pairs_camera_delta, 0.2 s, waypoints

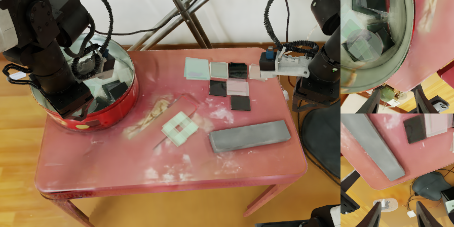R 283 -34 526, -3 49 87, 38 -80 47, 51. L -204 -11 510, -4 50 87, 70 63 -33, 50. Camera 582, 3 -49 -87

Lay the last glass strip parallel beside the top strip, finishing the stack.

R: position x=+0 y=+0 z=+0 grip=+1 | L: position x=-5 y=-1 z=-14 rotation rx=-0.1 ry=+0.0 rz=+0.3 grip=+1
